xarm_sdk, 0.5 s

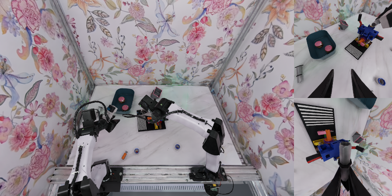R 325 1 209, 61 -9 -78, 79 9 61, 16. L 271 258 189, 65 -51 -56, -62 -78 -2, 41. Camera -124 71 882, 63 -1 -77, 0 -100 1
right.set_servo_cartesian([324.9, 1.4, 209.2, 142.3, 7.1, 91.0])
right.set_gripper_position(149)
left.set_servo_cartesian([271.4, 257.6, 189.1, -178.4, -55.6, -40.0])
left.set_gripper_position(375)

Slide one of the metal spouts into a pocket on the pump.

right.set_servo_cartesian([310.3, 36.1, 165.8, 135.8, 12.1, 93.7])
right.set_gripper_position(0)
left.set_servo_cartesian([271.6, 257.6, 189.2, -178.3, -55.7, -40.1])
left.set_gripper_position(381)
